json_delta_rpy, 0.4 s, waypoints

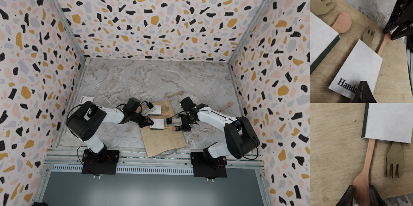R 172 -129 33, -7 41 -91, 99 11 -2, 25. L 198 22 40, -2 -80 -60, -75 -39 54, 0. Camera -190 14 960, 50 -1 -87, 2 -100 2

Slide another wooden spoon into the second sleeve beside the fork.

{"right": {"position": {"x": 1.2, "y": 15.5, "z": -0.4}, "rotation": {"roll": 0.3, "pitch": -0.2, "yaw": -0.4}, "grip": 0.10}, "left": {"position": {"x": -0.1, "y": 2.6, "z": -3.7}, "rotation": {"roll": 1.4, "pitch": 0.0, "yaw": 0.6}}}
